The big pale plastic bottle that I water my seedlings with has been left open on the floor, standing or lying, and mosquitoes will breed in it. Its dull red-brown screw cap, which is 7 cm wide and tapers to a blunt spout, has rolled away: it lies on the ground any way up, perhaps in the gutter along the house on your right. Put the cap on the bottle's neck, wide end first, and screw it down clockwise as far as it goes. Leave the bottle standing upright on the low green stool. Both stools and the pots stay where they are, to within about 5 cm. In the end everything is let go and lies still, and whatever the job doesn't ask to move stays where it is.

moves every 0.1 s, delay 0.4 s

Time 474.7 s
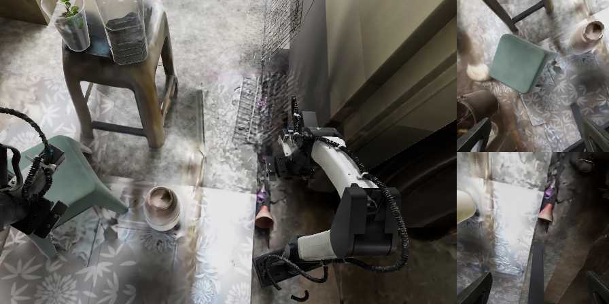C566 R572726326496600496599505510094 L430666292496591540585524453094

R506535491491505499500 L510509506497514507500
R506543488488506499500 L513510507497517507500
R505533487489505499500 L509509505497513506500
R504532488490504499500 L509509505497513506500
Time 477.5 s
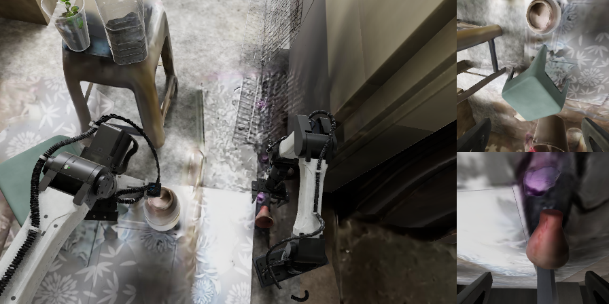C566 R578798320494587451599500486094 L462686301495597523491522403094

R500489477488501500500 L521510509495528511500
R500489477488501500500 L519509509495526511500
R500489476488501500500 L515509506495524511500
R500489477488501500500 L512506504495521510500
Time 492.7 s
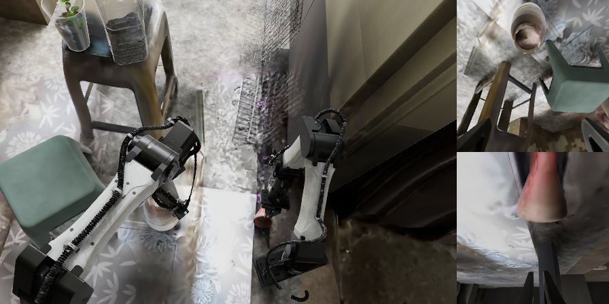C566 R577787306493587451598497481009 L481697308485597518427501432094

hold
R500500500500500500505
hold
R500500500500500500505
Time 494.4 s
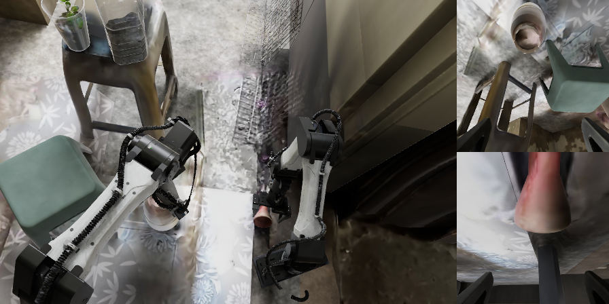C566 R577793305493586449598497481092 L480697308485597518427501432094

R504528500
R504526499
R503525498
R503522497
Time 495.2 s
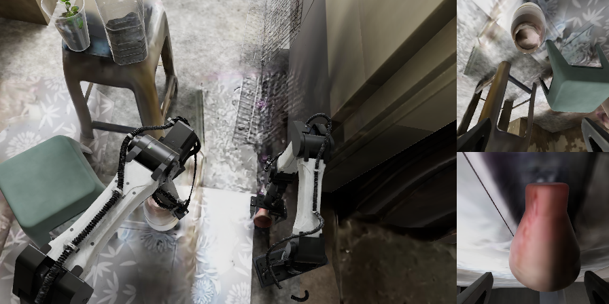C566 R577805306493586450598497480092 L480697308485597518427501432094

R503517496
R503514496
R503514496
R503514496
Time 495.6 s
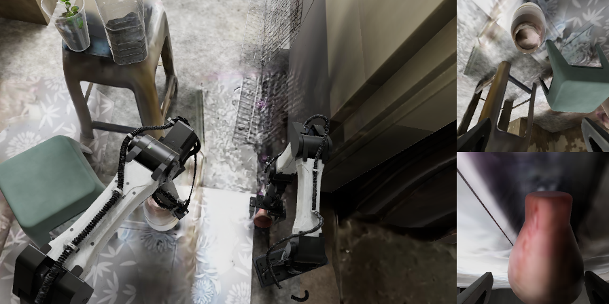C566 R577807306493586450598497480092 L480697308485597518427501432094

R503514496
R503514496
R503512496
R503507499
R502504502
R502502503
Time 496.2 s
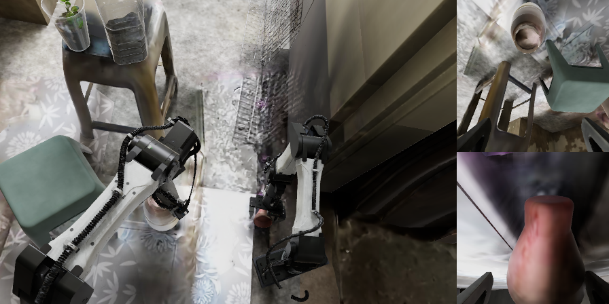C566 R577809305492586450598497480092 L480697308485597518427501432094

R501502502
R501501501
hold
hold
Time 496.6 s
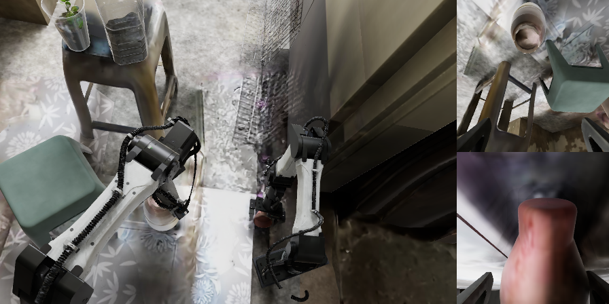C566 R578811305492587451598498480092 L480697308485597518427501432094

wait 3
R503501502500499499493
R504501504500499499493
R503501503500500500486
R503500499499500500486
R502499495498500500486
R501499495498500500486
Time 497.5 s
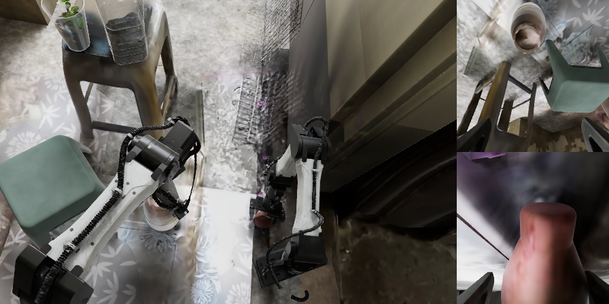C566 R578811306492587452598498480088 L480697308485597518427501432094

R500499495498500500486
R500499495498500500493
R500499495498500500493
R497484495498500500493
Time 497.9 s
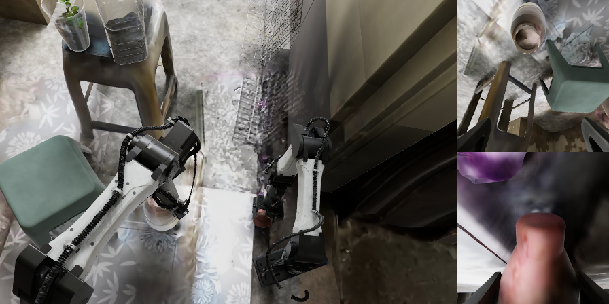C566 R579812307493588453598498481074 L480697308485597518427501432094

R495469495
R493454498
R492443506
R491440512
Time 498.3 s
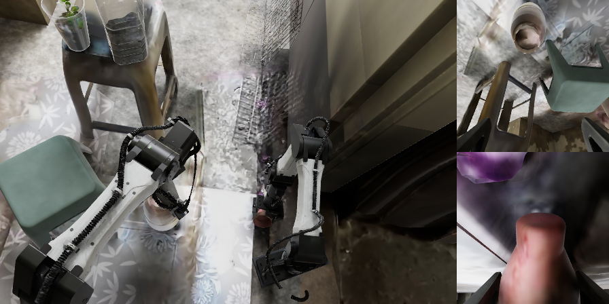C566 R579812307493588453598498481073 L480697308485597518427501432094

R489439507
R491455498497502500490
R492471493495502501490
R494484492495503501490
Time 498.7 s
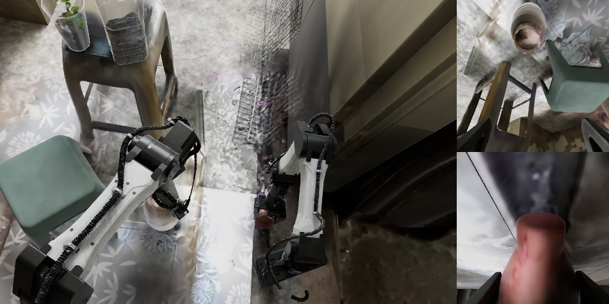C566 R578801306494588453598497482073 L480697308485597518427501432094

R495487492496503501490
R495488494496503501490
R495488494496502500490
R496488495497502500490
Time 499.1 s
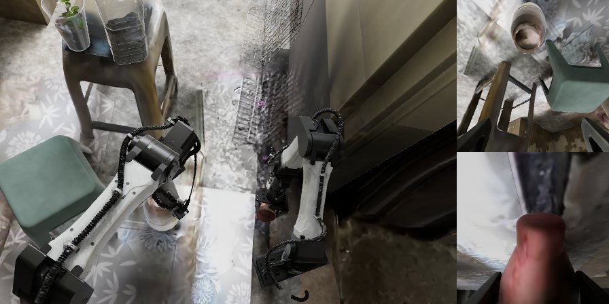C566 R577791309494589455598497482073 L480697308485597518427501432094

R496488495497502500490
R496488496497502500490
R496488496497502500490
R496488496497502501490
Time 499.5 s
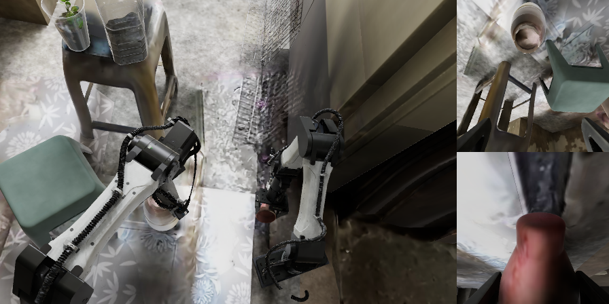C566 R576791308494589454598497482073 L480697308485597518427501432094

R496488496497502500490
R496488496497502501490
R496489496497502501490
R496489496497502500490
R496488496497502500490
R493477496501498506490
R491465497506494512490
R486456500510490517490
R482456510514487520490
R478461514516487521490
R474463511516486522490
R470465510516486523490
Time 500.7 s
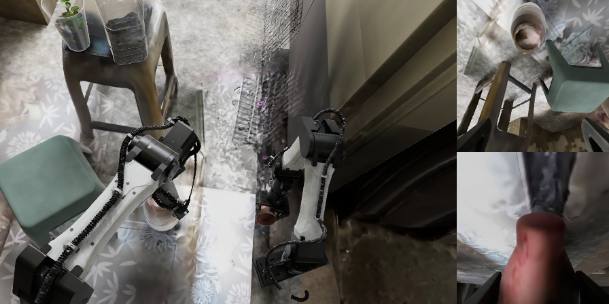C566 R574784305490589455599504487073 L480697308485597518427501432094

R468466510516486523490
R465468511517486524490
R463468513518485524490
R461468512518485524490
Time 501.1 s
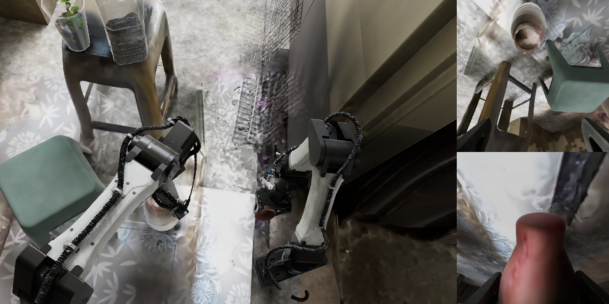C566 R569773307479591464597523502073 L480697308485597518427501432094

R460469513518485524490
R459469513518486524490
R458469513519486525490
R457469512519486525490
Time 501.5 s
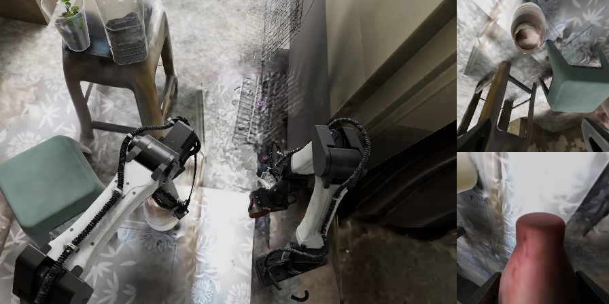C566 R560765308465589472589541519073 L480697308485597518427501432094

R457469513519486526490
R456469514520486526490
R456469514520487527490
R455468513520487527490
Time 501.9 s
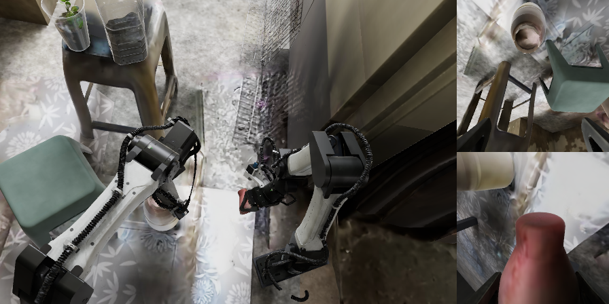C566 R551759309454585476578552535073 L480697308485597518427501432094

R455468513520486527490
R455467513521486527490
R454466514521486528490
R454466515522486529490
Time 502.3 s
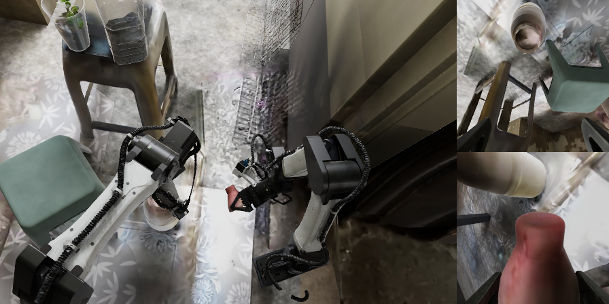C566 R538752310439576479559561553073 L480697308485597518427501432094

R453465515522486529490
R453466515522486529490
R453466515521486529490
R452467515521486530490
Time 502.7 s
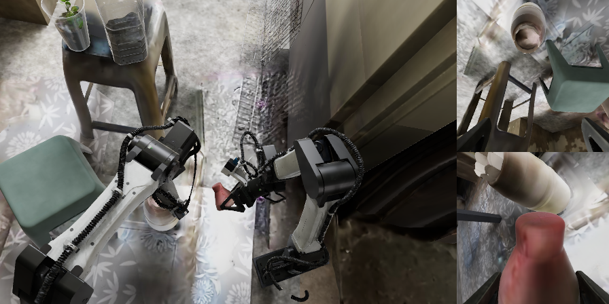C566 R529748310429568479541563566073 L480697308485597518427501432094

R452469513520485530490
R453470510520485530490
R453470510520485530490
R453470509519485530490
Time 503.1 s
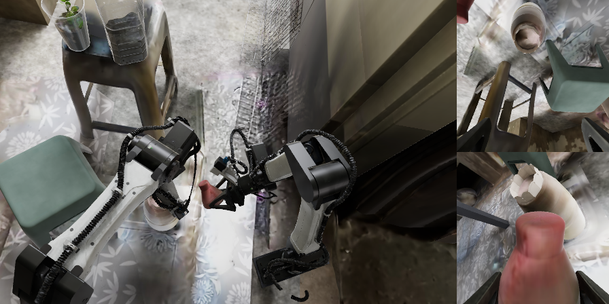C566 R517742311420556478519558579073 L480697308485597518427501432094

R453470508519484530490
R453471506519484530490
R455472503519484529490
R467474502514488524490
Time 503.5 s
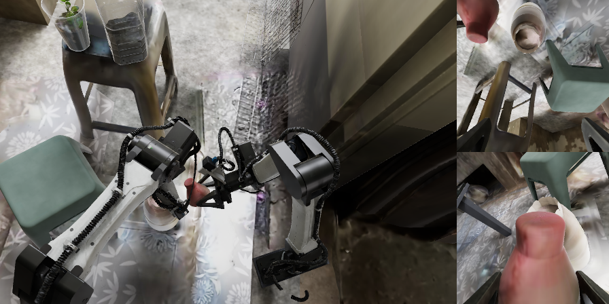C566 R505738311413542474496547588073 L480697308485597518427501432094

R470476500514488522490
R472477499513488521490
R472480498513488521490
R478481496511490518490
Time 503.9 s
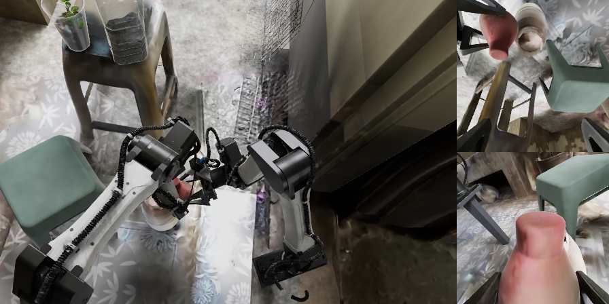C566 R492736311410527466475531592073 L480697308485597518427501432094

R482482496510491516490
R485482496510491515490
R485484496510491514490
R486486494509491513490
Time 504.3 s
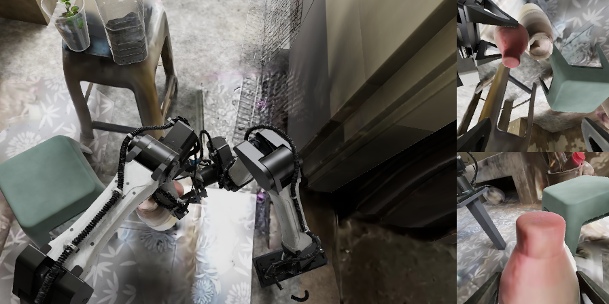C566 R486735311409519462466522592073 L480697308485597518427501432094

R487488493509492512490
R488489493509492512490
R490489493508493511490
R492487494507494510490
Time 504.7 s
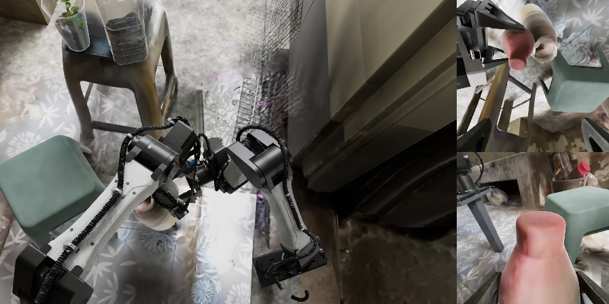C566 R483735311410513458460513591073 L480697308485597518427501432094

R494485495506495508490
R495485496505495507490
R496486496505495507490
R496486496505495507490
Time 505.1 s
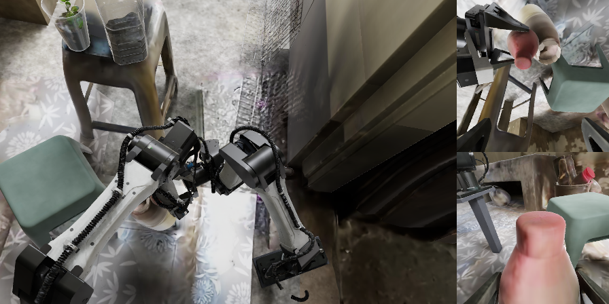C566 R481736310411511456457508590073 L480697308485597518427501432094

R496487496505495507490
R496487496505495506490
R496488496504495506490
R496488496504496506490
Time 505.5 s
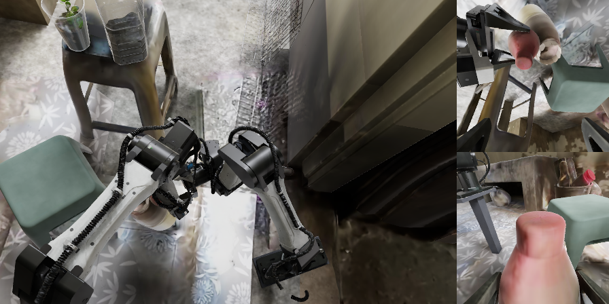C566 R480735309411510456457508590073 L480697308485597518427501432094

R496488496504496506490
R496489496504496505490
R496489496504496505490
R496489496504496505490
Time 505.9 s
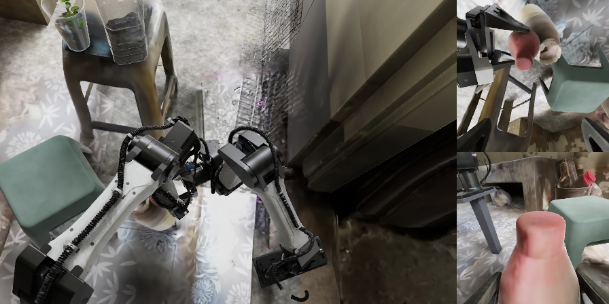C566 R480735309411510456456507590073 L480697308485597518427501432094

R496489496504496505490
R496489496504496505490
R496489496504496505490
R496489496504496505490
R496489496504496505490
R497490497504496505490
R498491498504497504490
R499493500502498503490
R500495501
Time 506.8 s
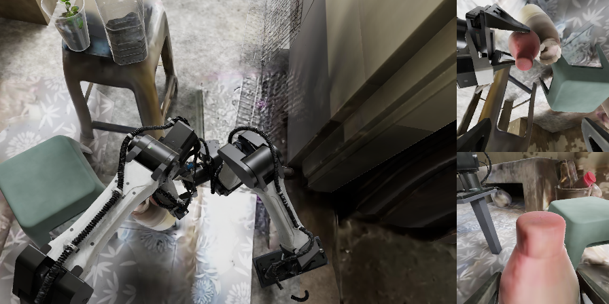C566 R480734309411509455455506589073 L480697308485597518427501432094

R500495501
R500496501
R500497501
R500497501
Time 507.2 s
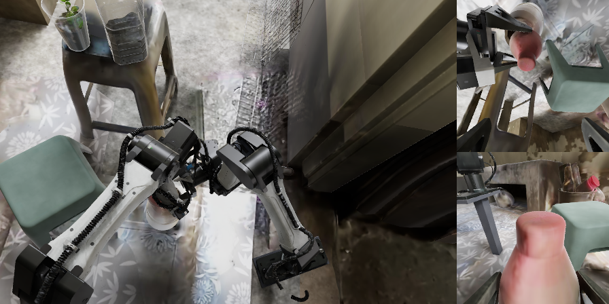C566 R480733308412508453453503588073 L480697308485597518427501432094

R500497501
R500497501
R500497501
R500497501
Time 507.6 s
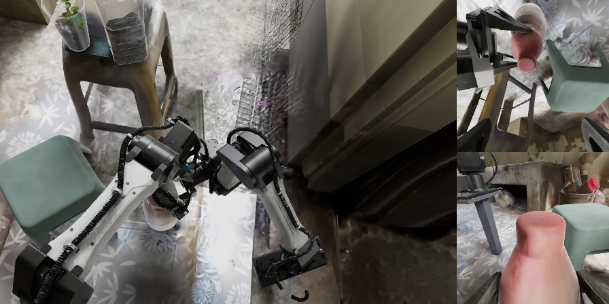C566 R480733308412507452452502588073 L480697308485597518427501432094

R500497501
R500498501
hold
hold
hold
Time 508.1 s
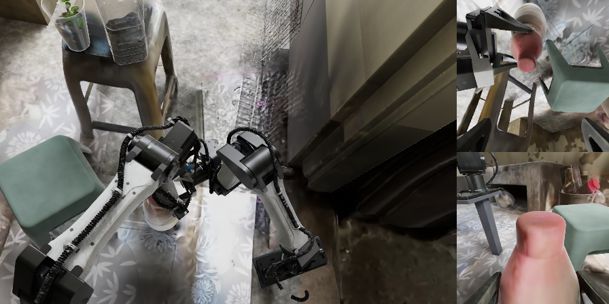C566 R480732308412507452452502588073 L480697308485597518427501432094

R500505501
R499511500
R500517500
R501522498
R501522498
R501518498
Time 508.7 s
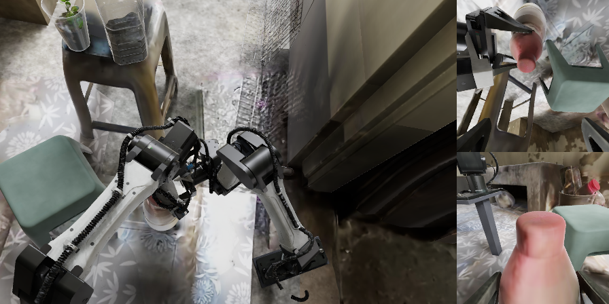C566 R479732308412507452452501588073 L480696308485597518427501432094

R501515499
R501511498
R501512499
R501514500
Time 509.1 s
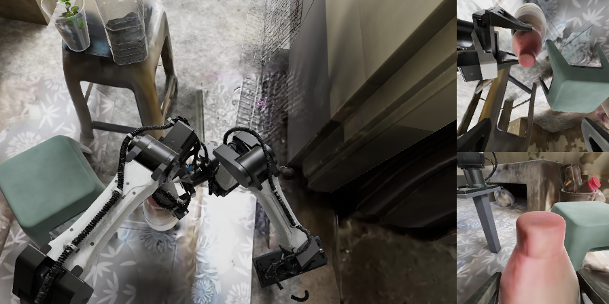C566 R479738309412506452452501588073 L480696308485597518427501432094

R501515500
R501516500
R501512500
R501509500
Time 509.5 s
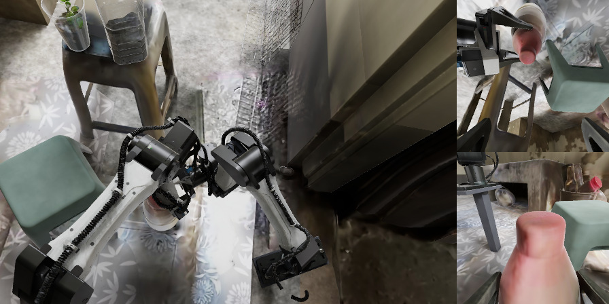C566 R479739308413506451451500587073 L480696308485597518427501432094

R501507500
R501506500
R501506500
R501504500
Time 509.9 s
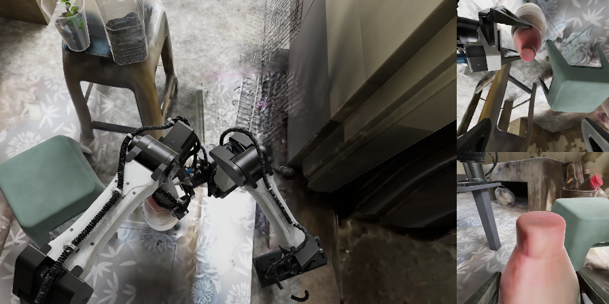C566 R479742308413506451451501587073 L480696308485597518427501432094

R501504500
R501504500
R501504500
R501504500
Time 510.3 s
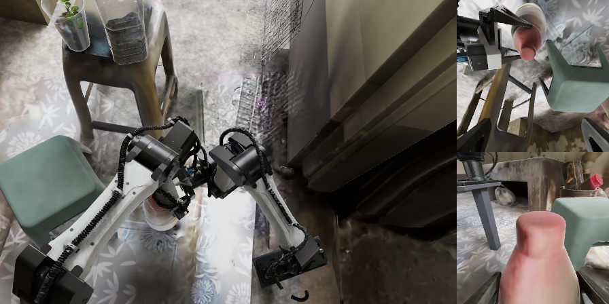C566 R479742308413506451451501587073 L480696308485597518427501432094

R501504500
R501504500
R501503500
R501503500
R501503500
R501503500499501498521 L507504492503500503500
R501503500499501499521 L514509483506500505500
R502498501502507495515 L519514476508500507500
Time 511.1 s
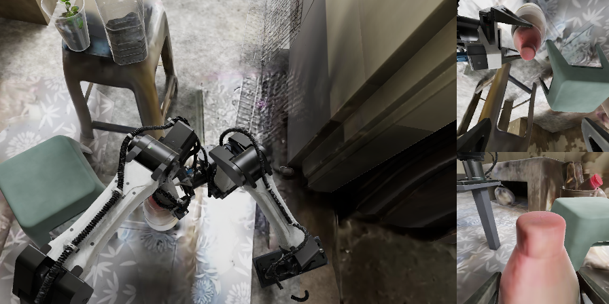C566 R479743308413506452451500587073 L480696308485597518427501432094

R503493502504512493500 L521512478512499507500
R503488504508515489500 L519511484515497506500
R498481509514516488500 L517512487516496506500
R495480510517514485500 L516513488516496506500
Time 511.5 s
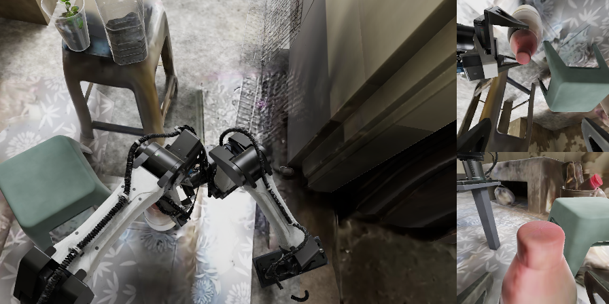C566 R479743308412506452452500588092 L483699303481596518425497434094

R496487507517512482500 L516514488516496506500
R500494504517509478500 L515517488516495506500
R504498503516506476500 L515519488516495506500
R507499500516503475500 L513524489515496507500
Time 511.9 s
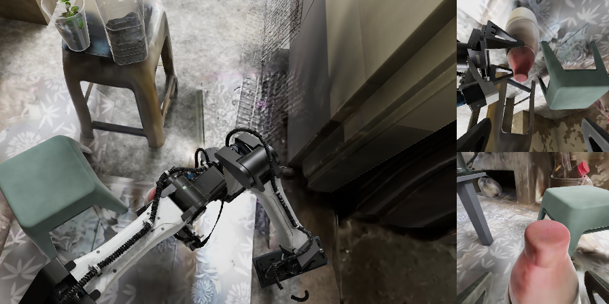C566 R480740309408520468466498594092 L490706292472592527423495436094

R508500499515501474500 L512530490514496508500
R508500498515497474500 L510536492513496509500
R507496500515495474500 L509538493513496510500
R507492500516493475500 L506538497513497509500
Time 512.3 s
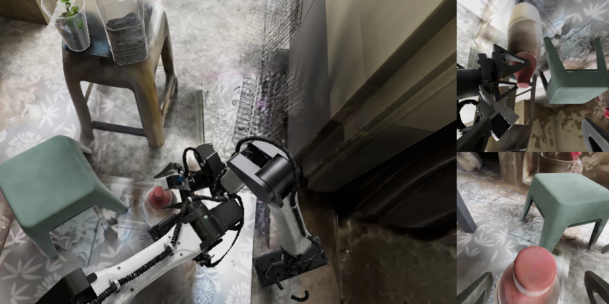C566 R479738311411542480472487595092 L496710286467586539423500436094

R509491498515491476500 L504539499514497509500
R510490496514489476500 L501539504514497509500
R511490496514488476500 L499539507514498510500
R511488496513487477493 L495538513514499510500
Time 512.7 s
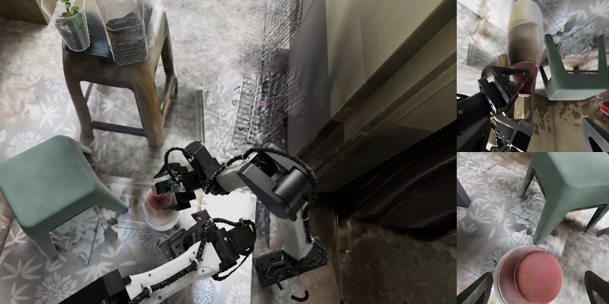C566 R479740311425564486466481592092 L500720282460579546424499435094

R511485496513485477493 L493535517514499509500
R511484496513484478489 L491531522514500509500
R511485497512483478493 L489529525514500510500
R513490494511483477491 L486526528514500510500
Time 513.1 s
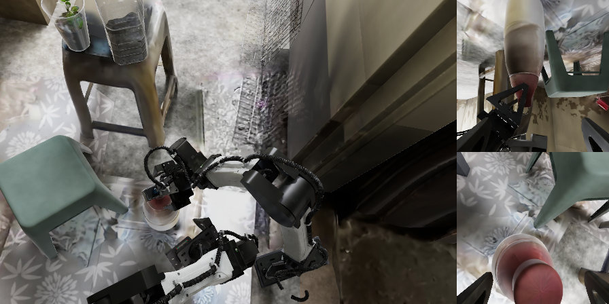C566 R479741311442581488452478585090 L501731282452570553425499434094

R514495494510482477494 L484523531514500510500
R515502493509482476491 L483518534514500510500
R516505493508481476493 L484516534514500510500
R515504495508481476491 L484515534514501510500
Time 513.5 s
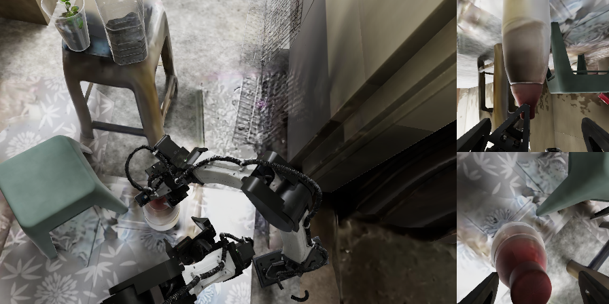C566 R478737312456589492438476575079 L499739286449562559424499435094

R515504498509480476494 L484514534513501511500
R516503499507485482500 L488509526510502509500
R517505499506487484500 L488507524508502508500
R517506500504489485500 L489506522507502507500
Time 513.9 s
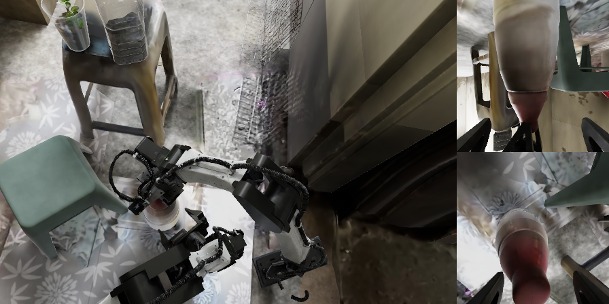C566 R478737310474596495422482560068 L494745294443551565425500434094

R513505501504490486500 L486508521506502508500
R510503501504492489500 L486510515504501508500
R511501500503494492500 L485511511502501508500
R510498500502496494500 L485511508501501508500
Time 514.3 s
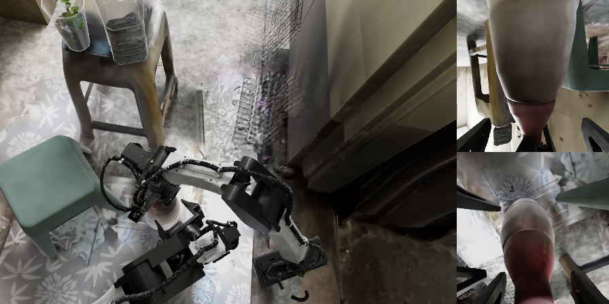C566 R480739309488599498413490548065 L491747301441543569425503434094

R508497500501497495500 L484511508501501507500
R508497500501497495500 L484511509501501507500
R508497500500497496500 L484510509501501507500
R508497500500498496500 L486508510501501506500
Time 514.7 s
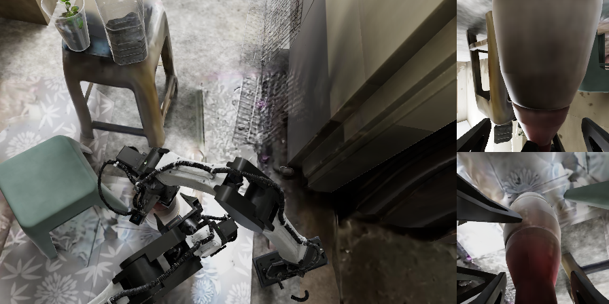C566 R481741310494600500410495543065 L490748306441540570425505434094

R508497500500498496500 L487507508501501506500
R508497500500498496500 L489506506502500505500
R507497500501498496500 L491504504502500505500
R508497500501498496500 L492503503502500505500
